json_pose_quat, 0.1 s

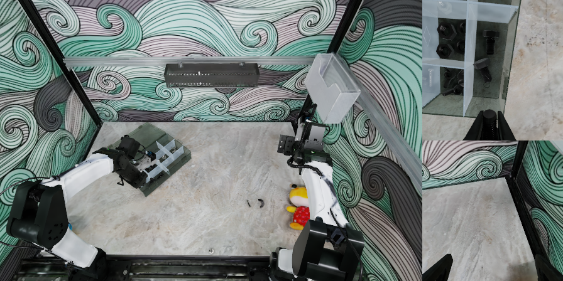R 400 -400 245, 76 -15 -64, -20 -98 0, 92. L 317 216 91, 18 -13 -98, -59 -81 0, 15. Camera -109 -85 866, 64 1 -76, 1 -100 -1
{"right": {"position": [0.400, -0.400, 0.245], "rotation": [0.040, 0.900, -0.090, 0.425], "gripper": 0.092}, "left": {"position": [0.317, 0.216, 0.091], "rotation": [0.035, 0.946, -0.306, 0.105], "gripper": 0.015}}

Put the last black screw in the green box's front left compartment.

{"left": {"position": [0.331, 0.213, 0.095], "rotation": [0.052, 0.933, -0.324, 0.144], "gripper": 0.000}}
